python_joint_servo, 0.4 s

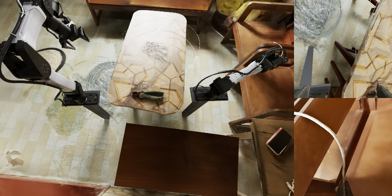R joints -64 176 120 27 -7 26, 318 -1007 -141, 49 -73 -47, -85 -28 -44, 0. L joints 2 81 79 -82 19 -13, 251 353 200, 12 -32 -94, 22 -91 34, 92. Camera -292 4 785, 34 -1 -94, -4 -100 0
right.servo_j([-1.117, 3.064, 2.092, 0.468, -0.117, 0.458])
right.gripper.move(0.000)
left.servo_j([0.030, 1.413, 1.372, -1.424, 0.336, -0.233])
left.gripper.move(0.092)

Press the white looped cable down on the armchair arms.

right.servo_j([-1.117, 3.146, 2.243, 0.399, -0.119, 0.456])
